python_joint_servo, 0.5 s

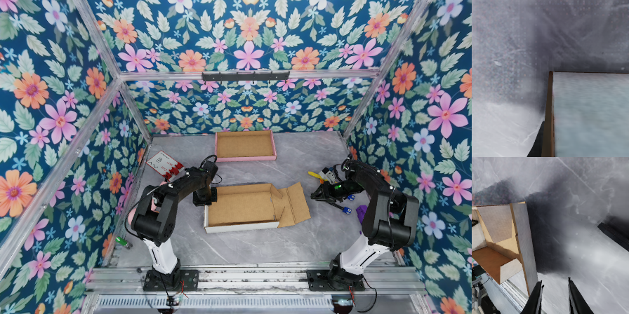R joints -17 99 67 -62 -39 -16, 302 -285 84, 8 62 -78, 0 -79 -62, 27. L joints -20 104 67 -51 0 -26, 301 197 25, 1 0 -100, 9 -100 0, 10. Camera -107 50 910, 61 1 -79, 0 -100 -2
right.servo_j([-0.297, 1.732, 1.168, -1.080, -0.676, -0.278])
right.gripper.move(0.027)
left.servo_j([-0.356, 1.811, 1.167, -0.890, 0.005, -0.451])
left.gripper.move(0.010)

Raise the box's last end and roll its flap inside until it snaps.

right.servo_j([-0.323, 1.770, 1.055, -0.918, -0.814, -0.334])
right.gripper.move(0.029)
left.servo_j([-0.361, 1.828, 1.136, -0.839, -0.004, -0.459])
left.gripper.move(0.000)
